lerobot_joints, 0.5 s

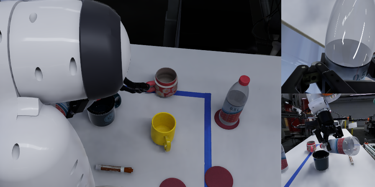R joints 11 2 -2 -142 30 122 -144, 368 154 173, -34 39 -86, -75 -67 0, 67. Camera -124 -132 938, 60 6 -80, 10 -99 0
{"j1.pos": 10.8, "j2.pos": 1.8, "j3.pos": -1.9, "j4.pos": -141.6, "j5.pos": 30.1, "j6.pos": 121.6, "j7.pos": -144.2, "grip.pos": 76}

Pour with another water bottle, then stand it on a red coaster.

{"j1.pos": 10.8, "j2.pos": 3.1, "j3.pos": -2.4, "j4.pos": -139.6, "j5.pos": 31.0, "j6.pos": 121.1, "j7.pos": -145.2, "grip.pos": 31}
